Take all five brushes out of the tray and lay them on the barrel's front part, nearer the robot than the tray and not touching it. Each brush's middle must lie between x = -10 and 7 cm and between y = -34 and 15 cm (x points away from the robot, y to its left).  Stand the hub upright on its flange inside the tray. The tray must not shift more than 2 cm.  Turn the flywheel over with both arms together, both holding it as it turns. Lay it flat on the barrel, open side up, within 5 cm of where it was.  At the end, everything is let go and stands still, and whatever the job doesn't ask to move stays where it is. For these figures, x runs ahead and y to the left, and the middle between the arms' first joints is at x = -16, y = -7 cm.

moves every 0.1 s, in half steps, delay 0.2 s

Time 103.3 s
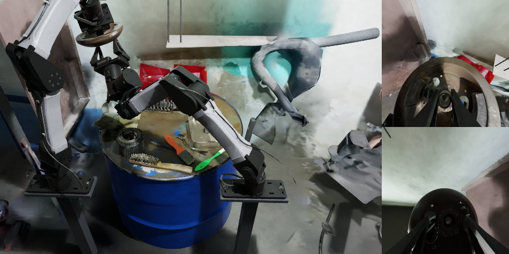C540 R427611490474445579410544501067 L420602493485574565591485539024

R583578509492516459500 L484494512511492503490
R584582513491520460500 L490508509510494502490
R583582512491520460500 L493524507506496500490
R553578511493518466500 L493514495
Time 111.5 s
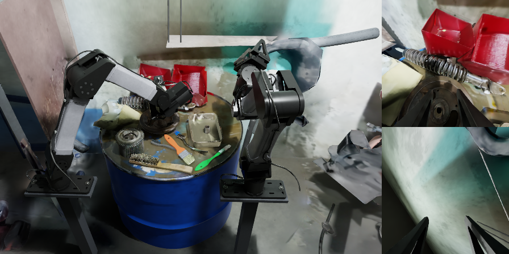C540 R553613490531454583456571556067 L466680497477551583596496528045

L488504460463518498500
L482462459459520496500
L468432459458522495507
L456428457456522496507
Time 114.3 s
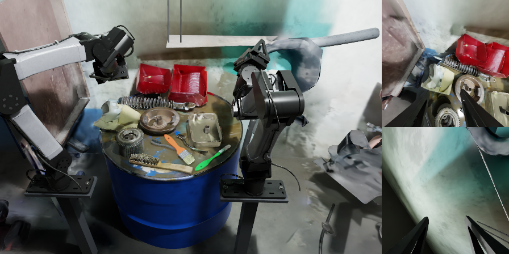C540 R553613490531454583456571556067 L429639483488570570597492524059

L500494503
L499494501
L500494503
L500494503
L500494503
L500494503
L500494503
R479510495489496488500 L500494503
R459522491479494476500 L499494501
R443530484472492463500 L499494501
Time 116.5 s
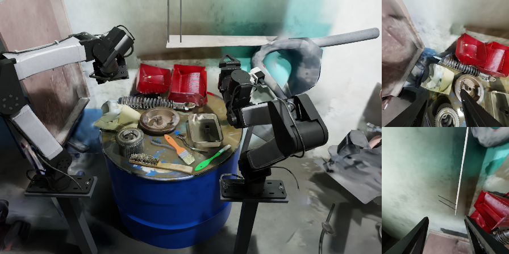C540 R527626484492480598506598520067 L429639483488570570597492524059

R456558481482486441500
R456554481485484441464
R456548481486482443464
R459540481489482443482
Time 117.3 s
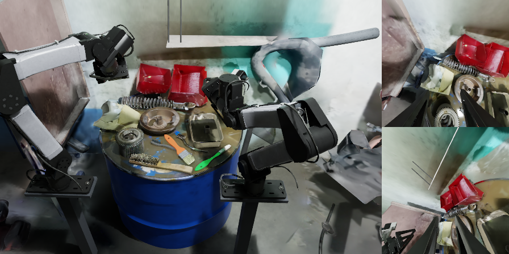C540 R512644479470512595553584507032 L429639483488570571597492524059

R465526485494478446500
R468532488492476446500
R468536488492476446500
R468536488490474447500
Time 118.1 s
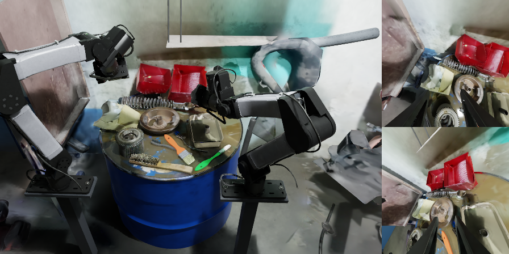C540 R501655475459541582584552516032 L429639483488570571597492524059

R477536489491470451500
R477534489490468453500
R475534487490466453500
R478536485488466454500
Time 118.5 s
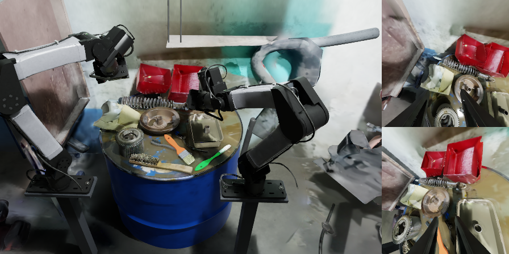C540 R497662474459556572591533526032 L429639483488570571597492524059

R481538485488464454500
R481540485487464455500
R482540486487462455500
R484542485485462457500
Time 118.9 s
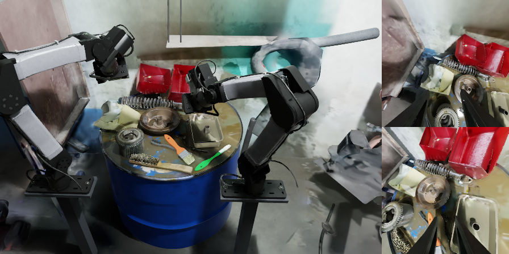C540 R494667472461570560591517539032 L429639483488570571597492524059

R485542484484460458500
R487542482482460459500
R488544481480458459500
R490542480479460462500
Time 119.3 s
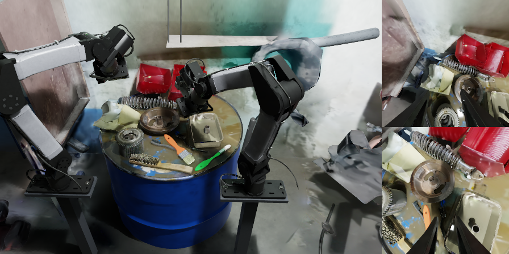C540 R491674472467582546584504553032 L429639483488570571597492524059

R493538480481464466500
R497534479483468472500
R502524482488476481500
R504520483490480482500
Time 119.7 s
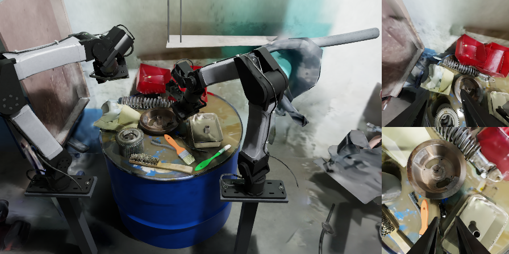C540 R488679471473591532574498567032 L429639483488570571597492524059

R502518485491482484500
R498518489490480482500
R499522487488480484500
R498522486487480482500
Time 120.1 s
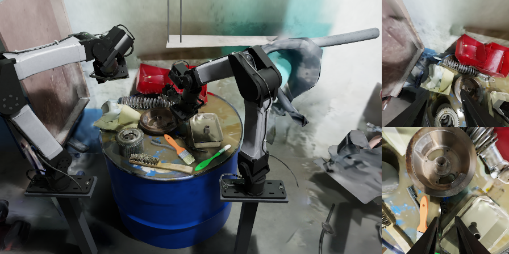C540 R488682470477594525568497573032 L429639483488570571597492524059

R502518485489484485500
R504512486493488490500
R505508485496492493500
R505506488497494494500
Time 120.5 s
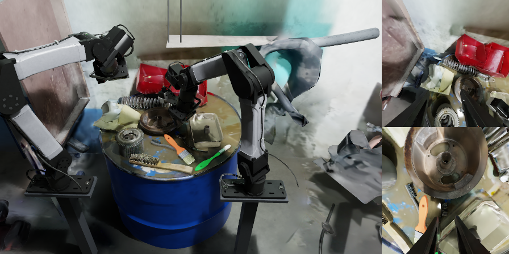C540 R487684470480596519563497578032 L429639483488570571597492524059

R505506488497494494500
R505506488497494494500
R505504490497496494500
R505504493
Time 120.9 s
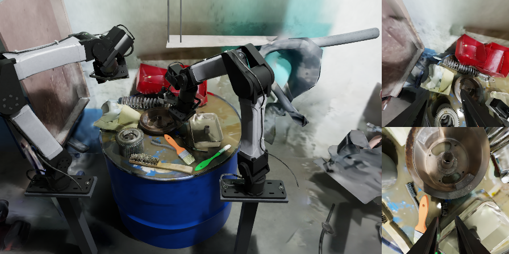C540 R487684469480596519561497579032 L429639483488570571597492524059

R504502496
hold
hold
R501500504
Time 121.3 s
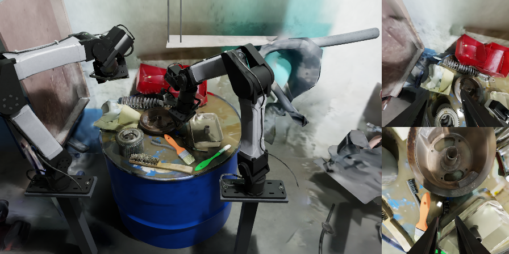C540 R487685468481597517560497580032 L429639483488570571597492524059

hold
R501500504
hold
R500520503496500496500
R498536504492502491500
R497542503489502491500
R500538500490502492500
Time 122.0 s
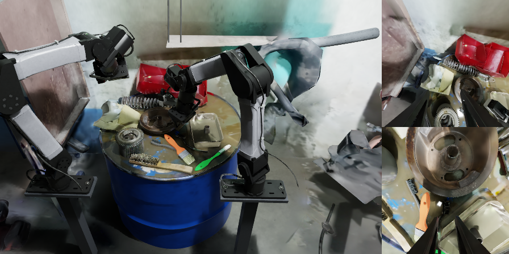C540 R487686468483597516560498580032 L429639483488570571597492524059

R501526501495502494500
R501520501496502496500
R500518503496502496500
R501516501
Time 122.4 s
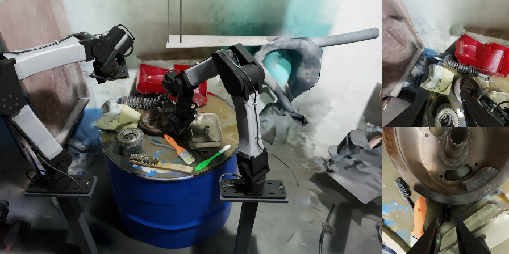C540 R487693468487599510560500580032 L429639483488570571597492524059

R501516501496502496500
R501516501
R501518501496502496500
R501514499
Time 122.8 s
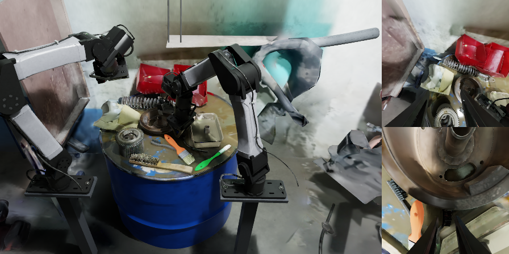C540 R487695468489599508560500580032 L429639483488570571597492524059

R501506501
R503502500500502500491
R501500501500502500491
R503500500500502500495
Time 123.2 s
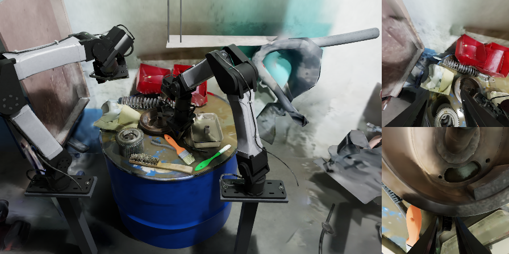C540 R487697468490599507560501580030 L429639483488570571597492524059

hold
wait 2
R503500500500502500492
R501500499500502500492
R501500499500502500495
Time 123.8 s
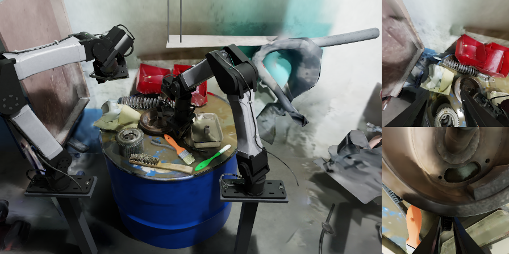C540 R487697468490599507560501580022 L429639483488570571597492524059

hold
hold
R501500499500500500490
hold
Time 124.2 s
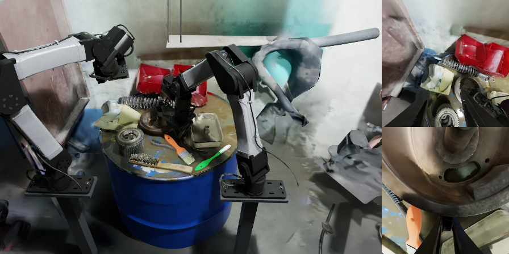C540 R487697468490599507560501580020 L429639483488570571597492524059

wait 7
R500498494
R498494489
R499496490
R499496484
R497496479
R497498476
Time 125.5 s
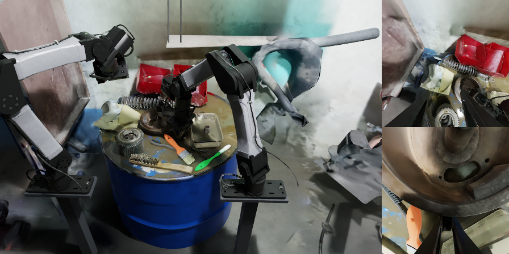C540 R487697468490599507561500580020 L429639483488570571597492524059

R497500481
R498500489
R498500491500500500507
R498500491
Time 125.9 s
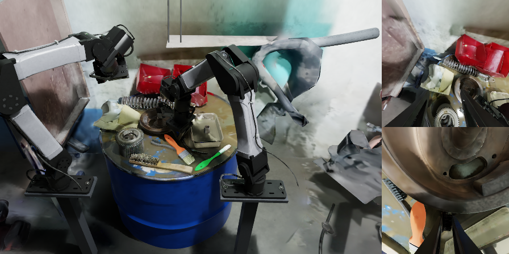C540 R487697466491599507560500580020 L429639483488570571597492524059

R499500493
R499500493
R499500493
R499500493499500501514
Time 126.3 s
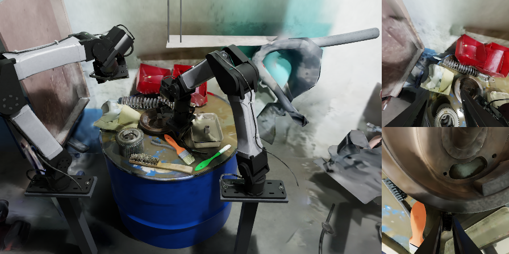C540 R487697466491599507560500580020 L429639483488570571597492524059

R499500496
R499498501500500500496
R495494507501500501489
R495494507501500501494
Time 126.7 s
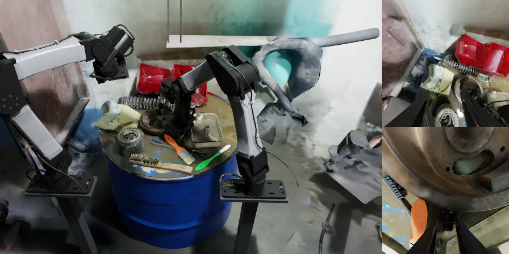C540 R487698464492599506560500580030 L429639483488570571597492524059

R495494507
R495494507
R495494507
R495494507501500501509
R495494507501500501509
R497496505501500501505
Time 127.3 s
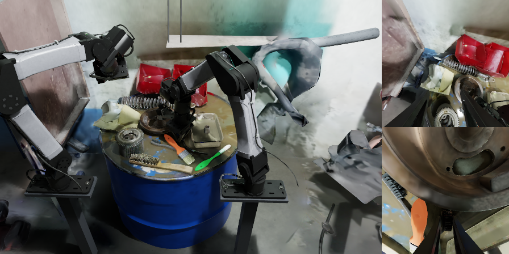C540 R487698464492599506560500580022 L429639483488570571597492524059

hold
hold
hold
hold
